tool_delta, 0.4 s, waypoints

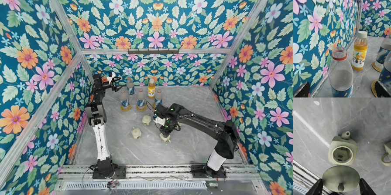R 126 747 316, -1 100 1, 64 0 77, 52. L -218 690 724, 92 7 39, 39 -1 -92, 92. Camera 888, -1 78 63, 100 1 0

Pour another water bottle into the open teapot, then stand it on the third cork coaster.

R500501546500504500489 L500500500500500500501
